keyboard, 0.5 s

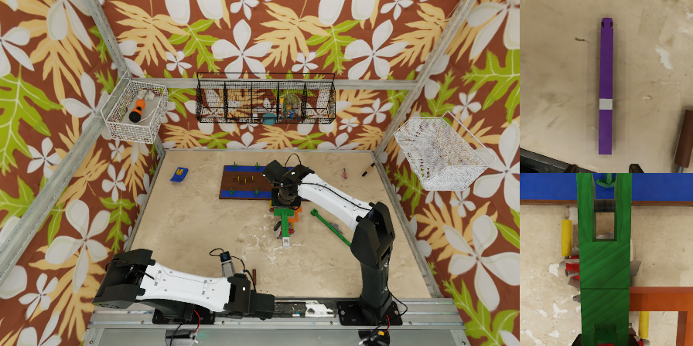R 97 747 452, 0 96 26, 100 0 -1, 22. L -86 802 182, -15 87 47, 95 0 30, 32. Camera 874, 1 78 63, 100 -1 0

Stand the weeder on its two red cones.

R> f12 x22
